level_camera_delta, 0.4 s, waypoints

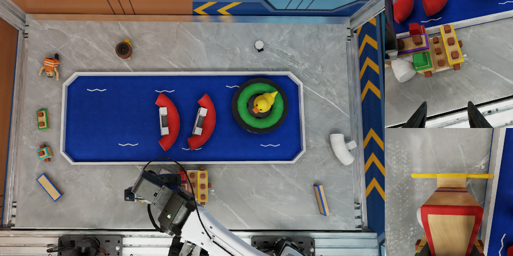R -76 781 -105, -22 97 3, -1 -4 100, 31. L 4 760 -221, 14 76 64, 97 1 -23, 52. Camera 860, 1 100 10, 100 -1 0

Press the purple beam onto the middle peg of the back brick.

R500483498506500506469 L500500500500500500501
